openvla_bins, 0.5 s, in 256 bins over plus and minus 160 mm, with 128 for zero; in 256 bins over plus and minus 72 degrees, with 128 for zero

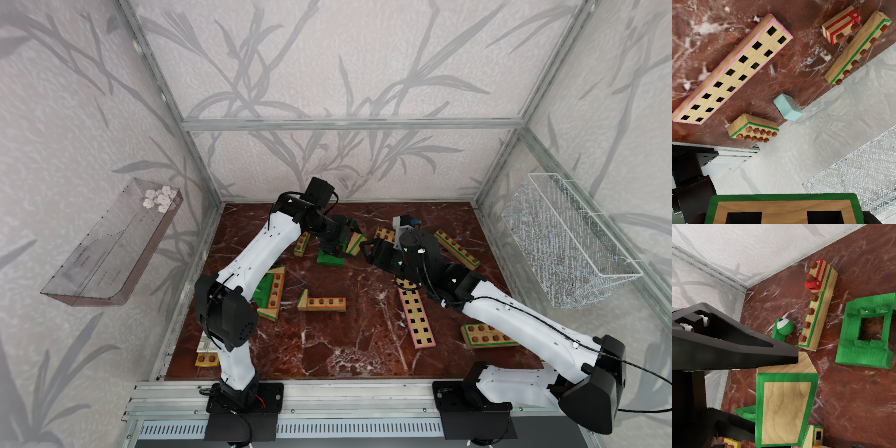R 92 65 726, -56 -24 79, 71 35 61, 56. L 52 58 766, 72 40 57, 39 -91 15, 63. Camera 886, -1 -64 -77

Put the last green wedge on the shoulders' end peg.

128 128 128 128 128 128 149 128 128 128 128 128 128 60
